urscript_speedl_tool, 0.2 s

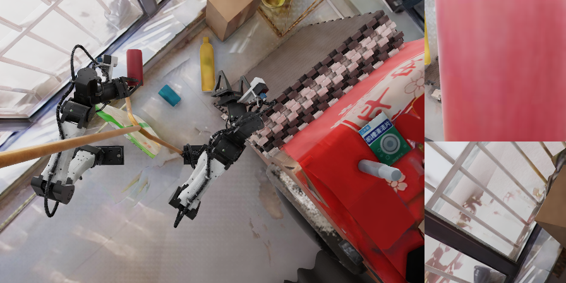R 97 1057 123, -12 25 96, 74 67 -8, 93. L -221 1183 116, 79 52 32, 55 -84 1, 46. Camera 852, 3 100 -7, 100 -3 0

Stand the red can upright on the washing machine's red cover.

speedl(in_tool([-0.082, 0.003, 0.063, 0.38, -0.29, 0.18]), a=5) # right
rq_move(0) # right
speedl(in_tool([0.000, 0.071, 0.098, -0.34, -0.19, 0.38]), a=5) # left
rq_move(254) # left
